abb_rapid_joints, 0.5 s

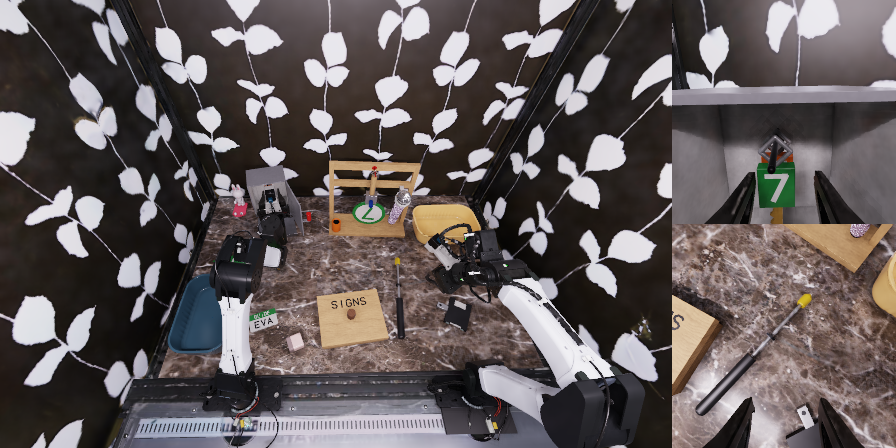R joints 6 63 54 -49 -16 -24, 269 -227 171, 46 33 -82, 57 -82 0, 47. L joints -8 125 65 75 -21 6, 574 280 201, 95 22 22, 23 -97 -2, 45. Camera -131 74 873, 64 -2 -77, -1 -100 1
T_ROB_R: MoveAbsJ [6.4,63.5,53.6,-48.7,-15.9,-24.3], vmax, fine, tool0;
T_ROB_R: g_MoveTo 46.5;
T_ROB_L: MoveAbsJ [-8.0,124.9,64.8,75.2,-21.0,6.0], vmax, fine, tool0;
T_ROB_L: g_MoveTo 45.5;

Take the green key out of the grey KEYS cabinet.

T_ROB_R: g_MoveTo 47.7;
T_ROB_L: MoveAbsJ [-7.6,124.8,64.7,74.1,-21.1,5.4], vmax, fine, tool0;
